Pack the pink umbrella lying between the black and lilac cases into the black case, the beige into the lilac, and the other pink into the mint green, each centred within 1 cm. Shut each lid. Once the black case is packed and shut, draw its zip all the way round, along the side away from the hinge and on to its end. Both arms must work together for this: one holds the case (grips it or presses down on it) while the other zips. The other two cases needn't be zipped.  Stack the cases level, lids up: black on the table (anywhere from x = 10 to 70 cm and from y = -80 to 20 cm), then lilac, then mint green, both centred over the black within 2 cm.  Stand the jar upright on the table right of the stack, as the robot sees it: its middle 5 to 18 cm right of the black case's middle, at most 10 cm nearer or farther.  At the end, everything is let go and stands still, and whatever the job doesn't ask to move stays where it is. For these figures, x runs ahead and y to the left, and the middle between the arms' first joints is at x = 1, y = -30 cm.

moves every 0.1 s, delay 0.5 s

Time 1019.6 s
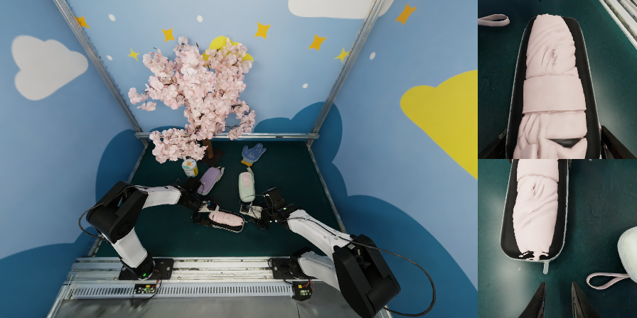C551 R517689311443580517522495597027 L475696313572565476471497404080

R499502498 L499505500
R499501498 L499505500
R500501499 L499505500
R500501499 L499505500
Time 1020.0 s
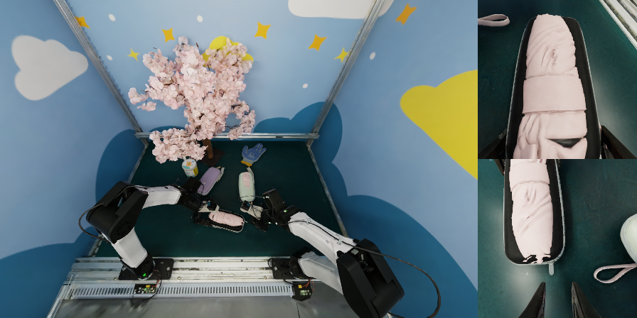C551 R517689309443580518535504594027 L475696313572565476471497404080

L499505500
L499505500
L500505500
L500505500
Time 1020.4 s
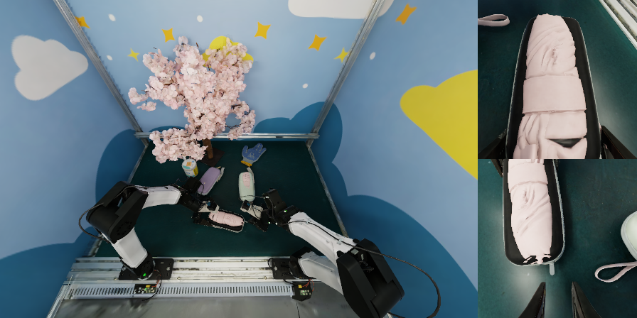C551 R517689309443580517536506593027 L475696313572565476471497404080

L499505500
R497502500499499500500 L499505500
R496505499498499499500 L499505500
R494506498497498499500 L499505500
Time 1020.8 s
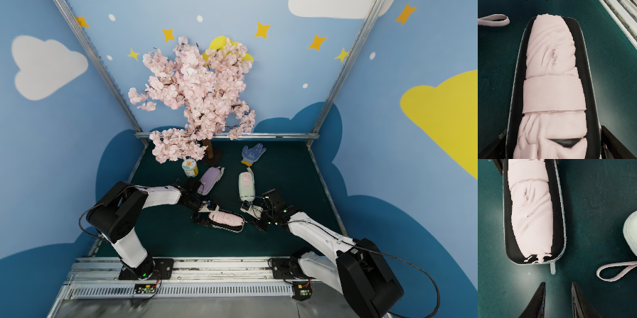C551 R517690309443581517536506593027 L475696313572565476471497404080

R493504500497499499500 L499505500
R493503502497499500500 L499505500
R492502504498500500500 L499505500
R492501504498500500500 L500505500
R492501503498500500500 L499505500
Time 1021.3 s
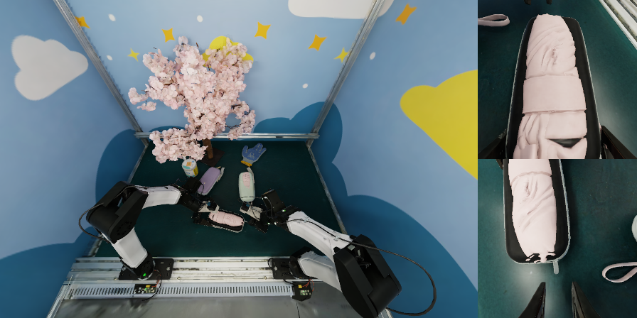C551 R517692307444582513535509593027 L475696313572565476471497404080

R492500504 L499505500
R493501504498501500500 L499505500
R493501504 L499505500
R493502505498501500500 L499505500
